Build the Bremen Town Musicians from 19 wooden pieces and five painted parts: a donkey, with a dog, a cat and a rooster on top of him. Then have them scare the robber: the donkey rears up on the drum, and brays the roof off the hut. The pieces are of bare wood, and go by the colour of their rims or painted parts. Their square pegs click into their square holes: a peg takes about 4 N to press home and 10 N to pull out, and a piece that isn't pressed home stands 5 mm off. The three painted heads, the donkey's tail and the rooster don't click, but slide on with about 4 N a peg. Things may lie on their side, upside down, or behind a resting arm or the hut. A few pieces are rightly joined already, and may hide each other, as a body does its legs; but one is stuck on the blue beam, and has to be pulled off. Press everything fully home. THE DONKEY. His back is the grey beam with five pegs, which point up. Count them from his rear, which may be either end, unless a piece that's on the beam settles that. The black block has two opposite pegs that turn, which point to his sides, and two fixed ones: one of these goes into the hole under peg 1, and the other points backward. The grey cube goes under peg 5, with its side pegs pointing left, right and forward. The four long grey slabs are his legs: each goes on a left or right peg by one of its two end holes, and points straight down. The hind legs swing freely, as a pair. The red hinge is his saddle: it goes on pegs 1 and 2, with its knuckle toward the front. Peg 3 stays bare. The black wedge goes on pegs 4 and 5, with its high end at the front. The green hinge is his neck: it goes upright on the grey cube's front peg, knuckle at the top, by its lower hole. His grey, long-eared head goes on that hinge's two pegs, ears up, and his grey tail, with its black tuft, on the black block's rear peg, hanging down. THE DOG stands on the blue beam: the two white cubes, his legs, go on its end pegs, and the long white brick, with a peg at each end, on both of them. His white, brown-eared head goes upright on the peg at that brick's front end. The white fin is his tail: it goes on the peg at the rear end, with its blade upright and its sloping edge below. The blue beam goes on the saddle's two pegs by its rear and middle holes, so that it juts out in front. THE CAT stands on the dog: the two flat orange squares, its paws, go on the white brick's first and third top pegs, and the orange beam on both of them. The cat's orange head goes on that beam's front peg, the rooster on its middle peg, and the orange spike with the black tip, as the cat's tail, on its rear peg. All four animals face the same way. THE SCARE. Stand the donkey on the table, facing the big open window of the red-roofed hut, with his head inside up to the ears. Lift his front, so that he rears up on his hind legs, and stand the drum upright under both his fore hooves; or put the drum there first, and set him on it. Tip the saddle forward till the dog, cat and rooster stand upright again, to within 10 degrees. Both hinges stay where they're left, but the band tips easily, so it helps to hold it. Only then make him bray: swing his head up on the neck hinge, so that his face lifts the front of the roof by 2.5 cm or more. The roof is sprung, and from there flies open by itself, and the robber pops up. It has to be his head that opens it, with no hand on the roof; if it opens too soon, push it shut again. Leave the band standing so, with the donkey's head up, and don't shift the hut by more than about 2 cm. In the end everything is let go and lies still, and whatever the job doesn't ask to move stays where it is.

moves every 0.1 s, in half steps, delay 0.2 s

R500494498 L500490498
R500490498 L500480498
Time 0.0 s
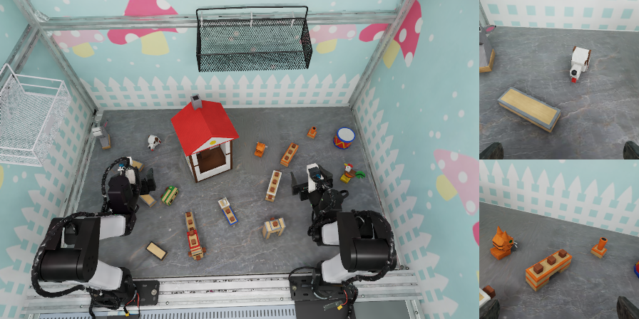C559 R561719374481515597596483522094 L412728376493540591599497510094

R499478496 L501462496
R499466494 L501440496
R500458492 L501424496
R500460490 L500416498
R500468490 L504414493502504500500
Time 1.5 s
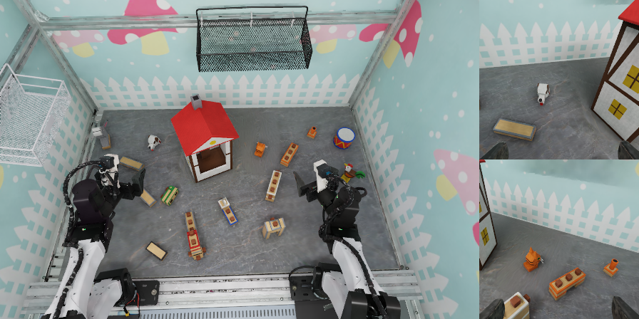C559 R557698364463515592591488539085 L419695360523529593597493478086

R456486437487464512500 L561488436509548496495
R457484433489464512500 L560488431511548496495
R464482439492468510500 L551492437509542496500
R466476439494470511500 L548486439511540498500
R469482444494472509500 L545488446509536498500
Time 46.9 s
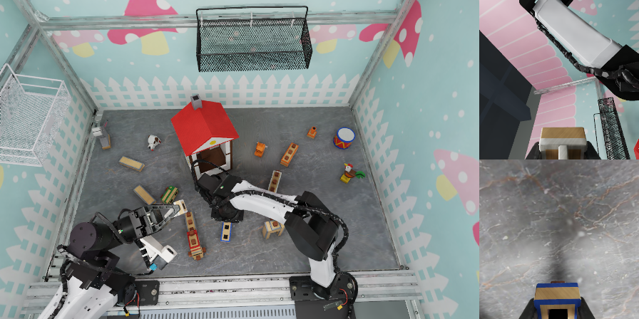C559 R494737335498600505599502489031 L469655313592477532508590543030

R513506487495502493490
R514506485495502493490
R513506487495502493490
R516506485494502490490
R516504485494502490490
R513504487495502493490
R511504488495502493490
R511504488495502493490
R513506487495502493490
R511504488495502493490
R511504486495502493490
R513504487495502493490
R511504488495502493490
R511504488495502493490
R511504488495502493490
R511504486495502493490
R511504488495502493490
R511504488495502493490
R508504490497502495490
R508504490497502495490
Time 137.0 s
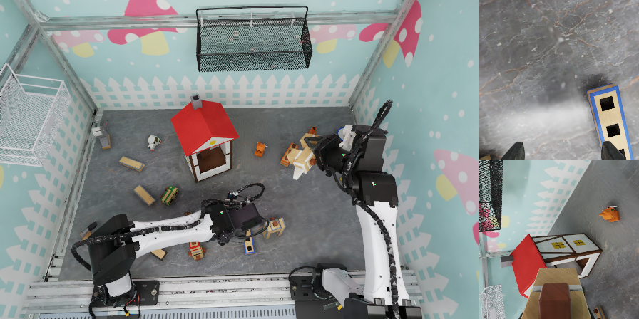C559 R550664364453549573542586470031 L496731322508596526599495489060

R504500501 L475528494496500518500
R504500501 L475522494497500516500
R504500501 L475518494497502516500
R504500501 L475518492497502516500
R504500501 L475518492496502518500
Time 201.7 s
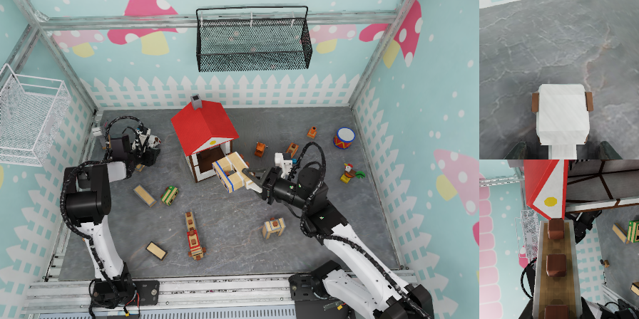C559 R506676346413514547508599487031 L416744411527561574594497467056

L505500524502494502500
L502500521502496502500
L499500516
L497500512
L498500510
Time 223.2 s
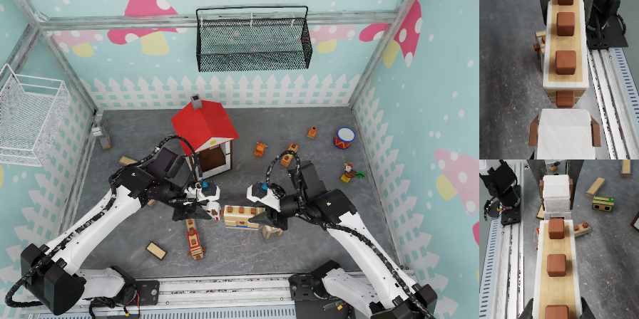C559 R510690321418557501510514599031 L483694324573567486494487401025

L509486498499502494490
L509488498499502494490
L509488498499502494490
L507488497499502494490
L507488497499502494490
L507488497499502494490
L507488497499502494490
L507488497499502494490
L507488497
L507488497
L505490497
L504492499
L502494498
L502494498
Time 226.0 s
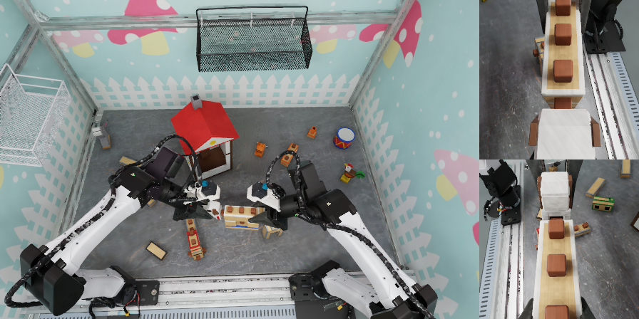C559 R510690321418557501510513599031 L484692324574565486493487401025

L500504502
L501508504
L502514509499498504490
L502514509
L505514507
L505508505502500502490
L506500501502500500490
L504502501
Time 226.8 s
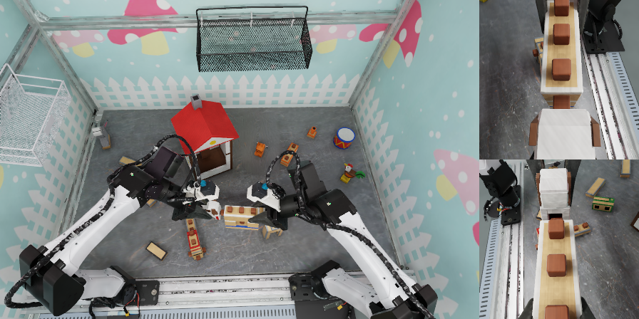C559 R510690321418557501510513599031 L484692324574565486493487401025

L503502503
L503502503
L503502503
L503502503
L503502503
L503502503
L503500503
L503500503
L503500503
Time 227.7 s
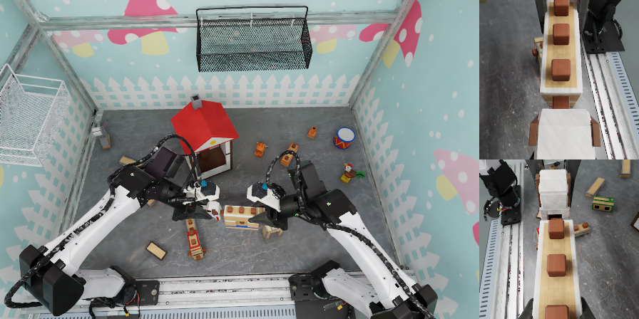C559 R510690321418557501510513599031 L484692323574566486493486401025

L503500503
L502500502
L501500504
L501500504
L502500502
L502500502
L501500504
L501500504
L502500502
L502500502
L501500504
L501500504
L502500502
L502500502
L501500504
L492508500500500502490
L484516497497500503490
L482518496
L482516496
L485516493
L489516495497498505490
L492518498499498506490
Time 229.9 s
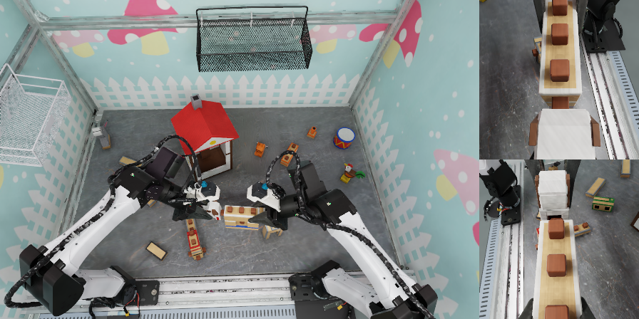C559 R510690321418557501510513599031 L484692323574566486492488401025

L497514503
L498512508
L500512510
L502510509
L502510509
L503504505500498502490
L503498503500498498490
L503498503
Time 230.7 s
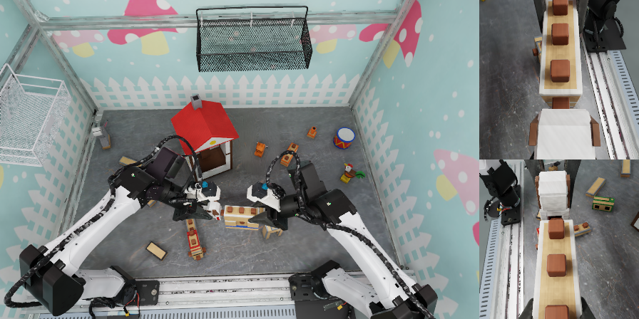C559 R510690321418557501510514599031 L484692323574566486492488401025

L502498502
L502498502
L502498502
L502498502
L503498503
L502498502
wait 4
R498498500 L508498502499502496490
R496498501502498502490 L512498501495504495490
R494494501 L523492499496506491490
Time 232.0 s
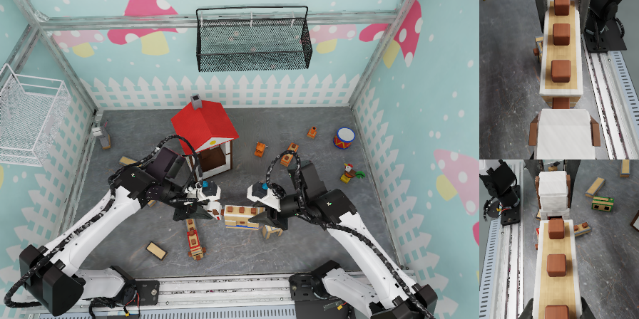C559 R510690322418557501511513599031 L484692324574566487493488401025

R489490502505496507490 L531486499497508487490
R485484503506494510490 L540478496498510483490
R481480502508492512490 L550470495501514478490
R477476503509490514490 L553464493502516474490
R474472505511490517490 L557458494504518470490
R474472505511490517490 L557458494504520470490
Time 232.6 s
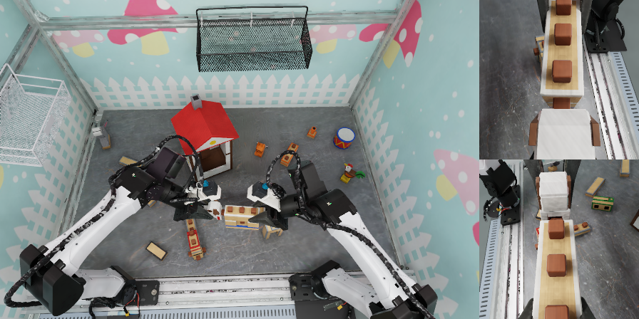C559 R511690321418557501511514598031 L485693323573567486494486401025

R474472505511490517490 L557458494504520470490
R474472505511490517490 L555458494506520471490
R477476503509490514490 L545462491502516474490
R481482502508492510490 L534472495500512480490
R485486503507494508490 L528478496499510485490
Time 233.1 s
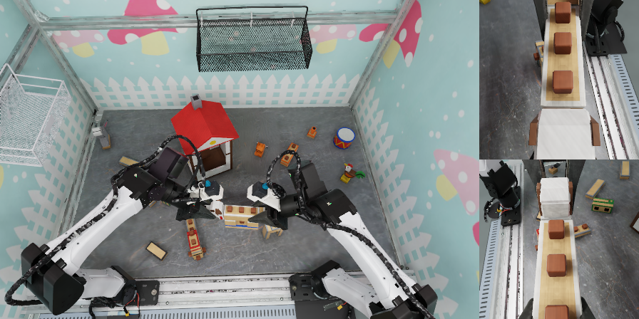C559 R510690322417556501510513599031 L486692324574565486493487401025

R489490502505496505490 L523484497499508487490
R489490502505496505490 L523484497499508487490
R491492502503496505490 L519488498498508491490
R494496501502498502490 L515492497497506493490
R496498501 L511496498495504497490
R500500500500500500490 L506500499494502499490
R502504500498500498490 L502504498494500501490
L502504498494502501490
L502504498494502501490
L502504498494502501490
L502504498494500501490
L502504498494500501490
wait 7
L502496498
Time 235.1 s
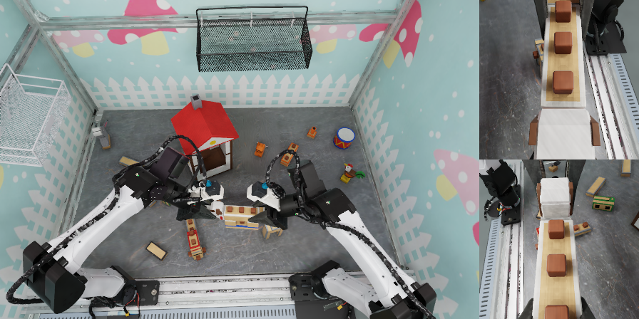C559 R510690322418557500510514598031 L487693324574566485493486401025

L500496498
L500496500
L500496500
L500496500
L500496500
L500496500
L500496500
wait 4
L500498500500500500519
L500498500500500500519
L500500500500500500517
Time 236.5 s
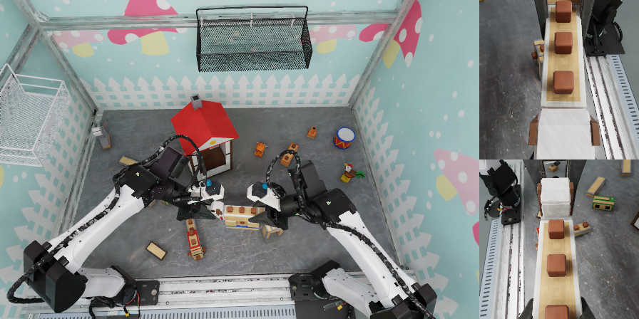C559 R510690322418557500510514598031 L487693324574565485493485401025

L494512501
R498498500 L490522500498498510500
R498498500 L489524502500496510500
R498498500 L489524502499496512500
R498498500 L481518504499496512500
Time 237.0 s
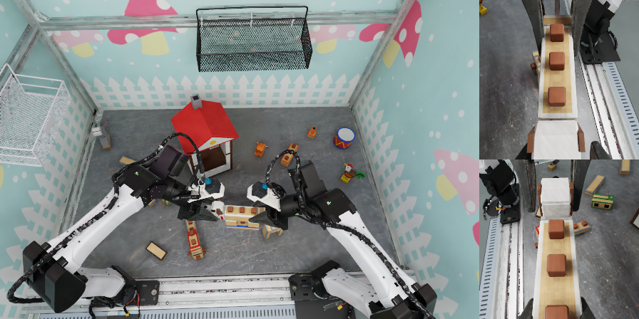C559 R511690322418558501511514598031 L488689323577561483490486402043

L472512504499496512500
L459502507499496512500
L447498507497496514500
L433490506497498514500
L428488501495500515500
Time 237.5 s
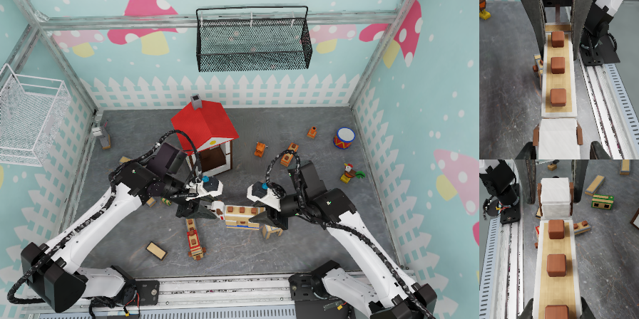C559 R511690322418558501511514598031 L487686325578561484490487401043

R505502503497510495490 L438500493492500517500
R514506509492520490490 L452512485490502516500
R525510518489532483490 L465526480488502516500
R533514526486542479490 L475530484488502516500
R540514531485550474490 L478532487490500516500
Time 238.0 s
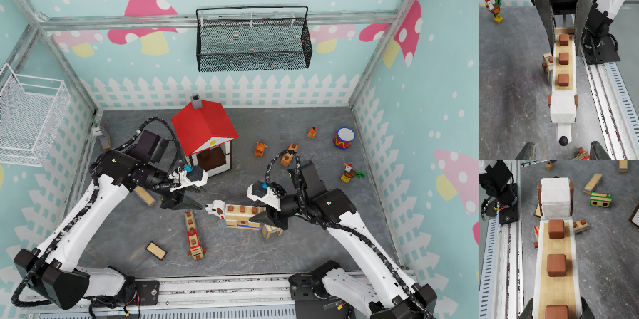C559 R511691322419559503514515598031 L479679327579560487491490401043

R543512538485554474490 L482530490493500515500
R544506544489558475490 L481528492493498515500
R545504549491560477490 L481528492493498515500
R546502553493560478490 L481528492493498515500
R548500553492560480490 L483528494493498515500
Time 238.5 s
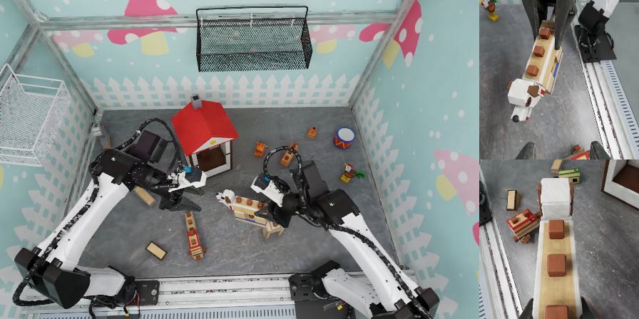C559 R518694329432571519544519588031 L478679326578561485490488401043

R547498557494562482490 L483528494493498513500
R548500562496564483490 L483528494493498513500
R549500564498564483490 L483528494493498515500
R551498566500564484490 L483530494493498515500
R551494568501566486490 L483530494493498515500
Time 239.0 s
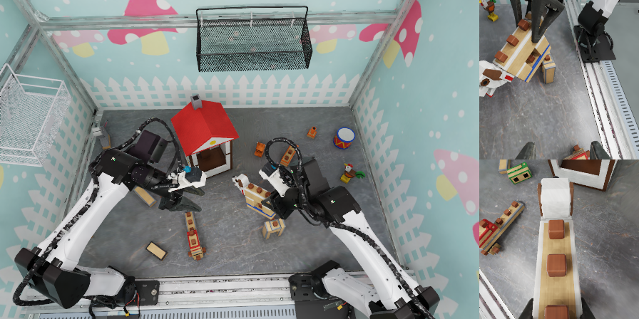C559 R524695336447578533569517570031 L478679326578561485490488401043

R552490569503566486490 L481530494495498515500
R554488571506566489490 L481530494495498515500
R554488571508566490490 L481530494495498515500
R554488573510568490490 L481530494493498515500
R553484577514568491490 L481530494493498515500
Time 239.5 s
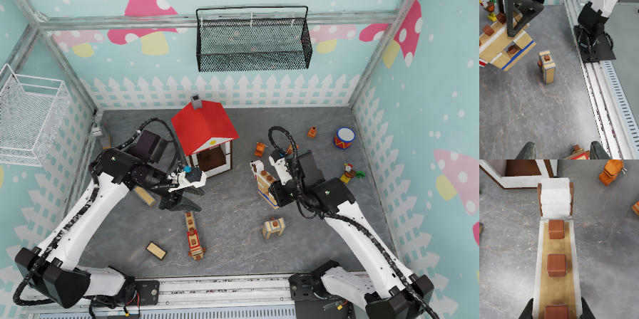C559 R530696346466583545589512544031 L478679326578561485490488401043

R555480577516568491490 L482528496495496513500
R557480578518568492490 L484528497495496513500
R559480576520568492490 L484528497495496513500
R561482577523570491490 L484528497495496513500
R563484575524570491490 L484528497495496513500
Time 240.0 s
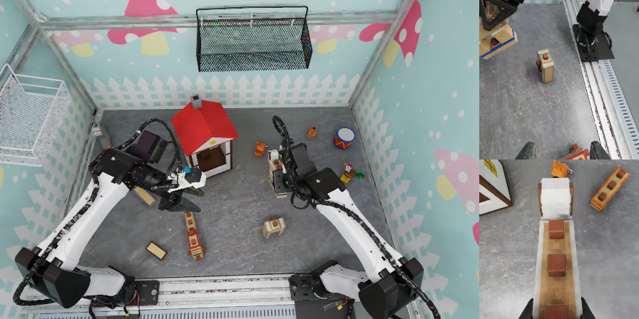C559 R537698356488584552599507513031 L478679326578561484489487401043

R566484574525570489490 L484528497495496513500
R569486570527568490490 L484528497495496513500
R569486568527568488490 L486526497495496513500
R572490565530568486490 L488522499495498511500
R572490563530568484490 L490512500498498508500
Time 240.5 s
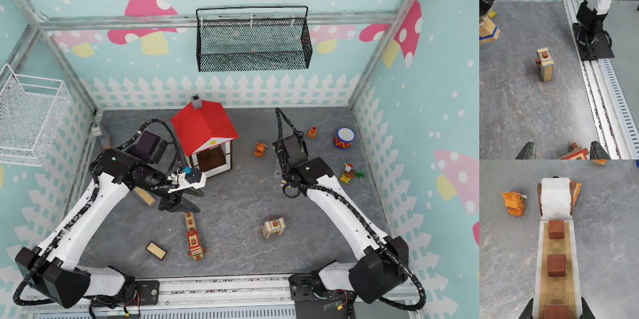C559 R544701366510582556598502479031 L477680326577562484490486401043

R575494559531568482490 L494510501
R578496556533568481490 L496508501
R581500551534568477490 L496508501
R582504545534566475490 L496508501
R586508539533566472490 L496508501
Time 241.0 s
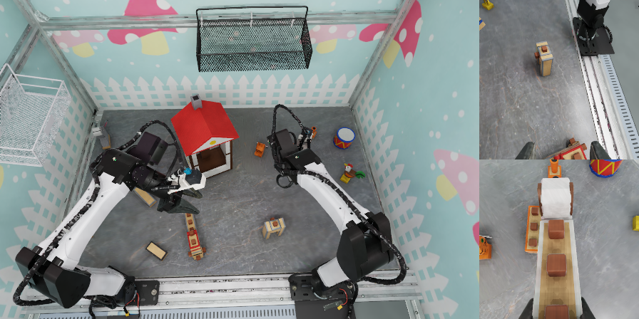C559 R554708376536576554584498446031 L477681325575564483491485402043

R586512535533564470490 L496508501
R588514528534560466490 L496508501
R582514518532554466490 L496508501
R576508510528546467490 L496508501
R561494503523536470490 L496506501
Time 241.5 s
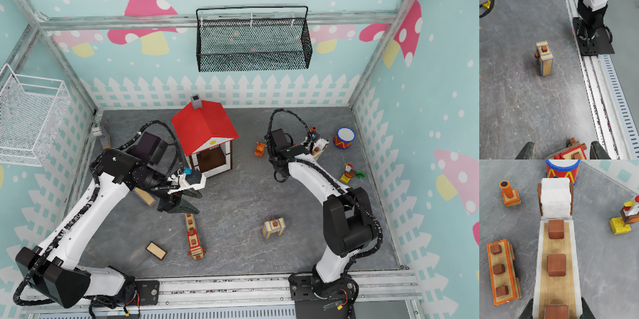C559 R563717381557568546565496424031 L477681325575564483491485402043

R549496499518526473490 L498506500
R542496495516520475490 L498504500
R538502494511516476490
R539506490508516475490
R537506490508514475490
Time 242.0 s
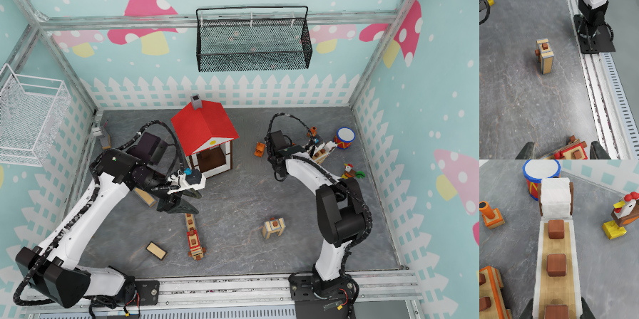C559 R568722383566562543554500416031 L476682326574565484492485402043

R537498490508514475490
R535496489505512477490
R535496491505512477490
R535500489505512477490
R534498487505512477490
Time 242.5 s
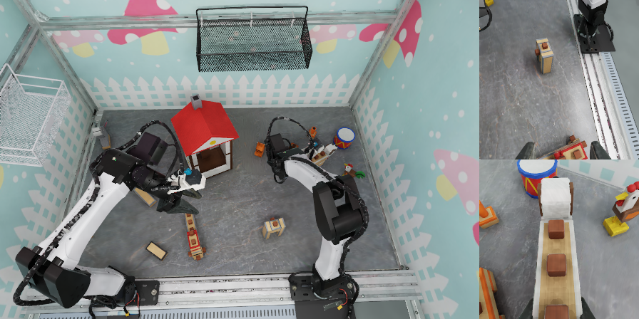C559 R569725384567561542553501415031 L476682325574565484492485402043

R534492487503512476490
R534486487505510477490
R533484489505510477490
R534482487503510476490
R534480487503510476490
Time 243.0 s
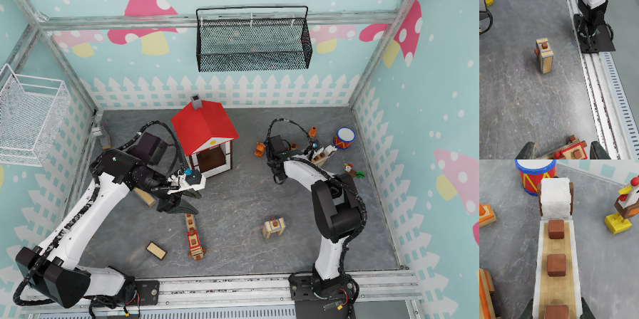C559 R569728384567561542552501415031 L476682325574565484492485402043

R534480487503510476490
R534480487503510476490
R534480487503510476490
R534480487503510476490
R531482488503510478490
R527484490502508480490
R520486492501506484490
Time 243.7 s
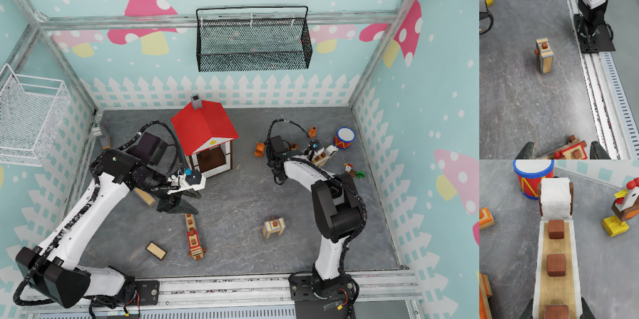C559 R570727383569559542551500414031 L476682325574565484492485402043

R516490493501504486490
R513490495501504486490
R513490495501504488490
R513490495501504488490
R511490494501504488490
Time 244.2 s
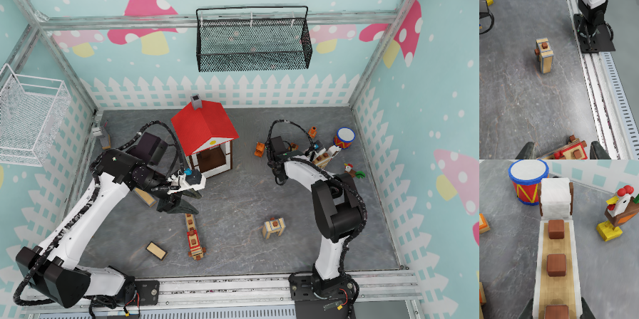C559 R571727383571557541550499413031 L476682325574565484492485402043

R511490494501504488490
R511490496501504488490
R511490496501502488490
R511490496501502488490
R511488496501502488490
R511488496501502488490
R511488498501502488490
R511488498501502488490
R511488498501502488490
R511488496501502488490
R511488498501502488490
R509490498500502490490
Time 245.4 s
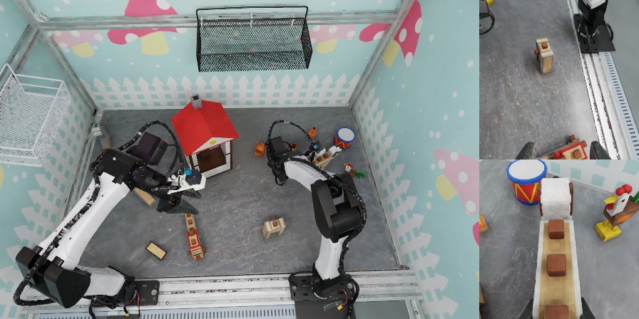C559 R572727382572557540549499413031 L476682325574565484492485402043

R509490498500502490490
R509492498500502492490
R507492497500502492490
R507492497500502492490
R507492497500502492490
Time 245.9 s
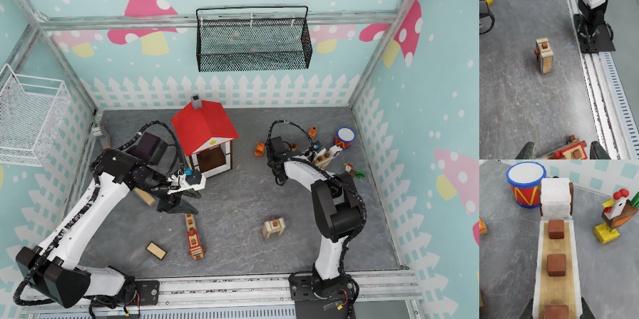C559 R572726382573556540549499413031 L476682325574565484492485402043

R507492497502502492490
R506492499502502492490
R506492499502502492490
R506492499502502492490
R506492499502502492490
R506492499502502492490
R504494499
R502494498
hold
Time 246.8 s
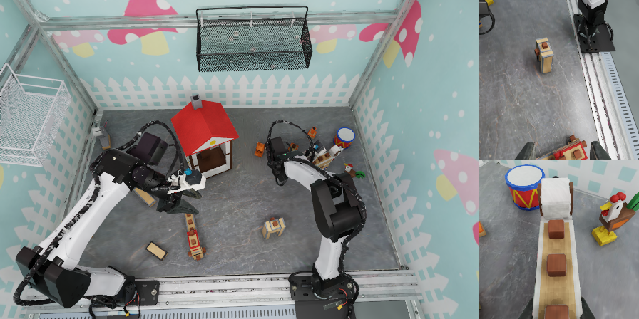C559 R573726382574554540549498413031 L476682325574565484492485402043

hold
hold
hold
R500510500
R500518500
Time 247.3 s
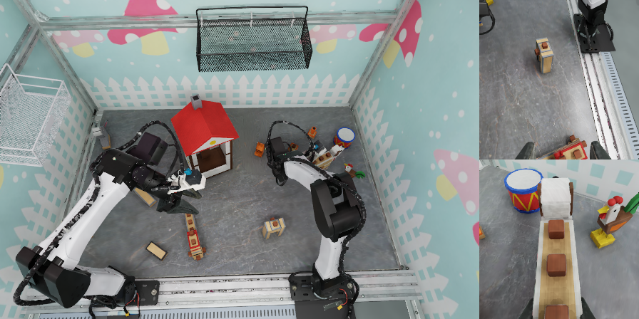C559 R573725382575553540548497412031 L476682325574565484492485402043

R500520500
R500522500
R500520502
R499518504
R497518503
